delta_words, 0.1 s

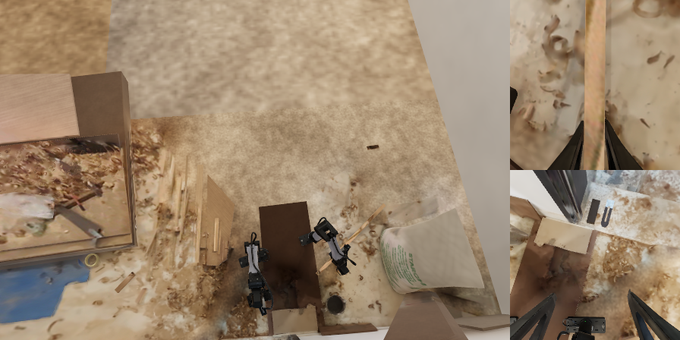R 36 2122 -83, 17 87 -46, -94 1 -33, 92. L 579 2405 225, 27 91 31, 68 5 -73, 25. Camera 2440, 0 94 33, 100 0 0

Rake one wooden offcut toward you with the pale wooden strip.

R right 0 L right 49 up 56 away 38 cw 6 tipright 7 close 25
